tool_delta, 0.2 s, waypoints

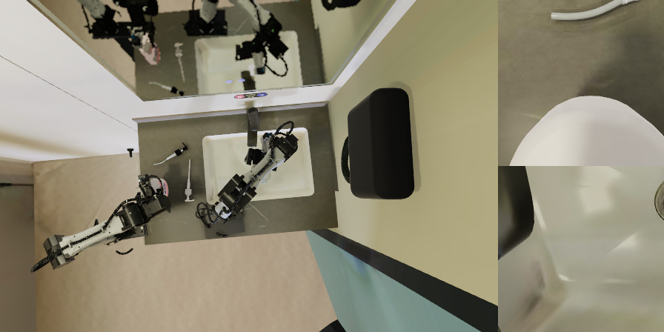R 24 1214 136, -45 89 -3, 88 44 -18, 91. L -400 1187 13, -6 86 51, 99 -2 16, 51. Camera 1445, 0 100 10, 100 0 0

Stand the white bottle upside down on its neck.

R507547508490493489501 L488491508506496502489
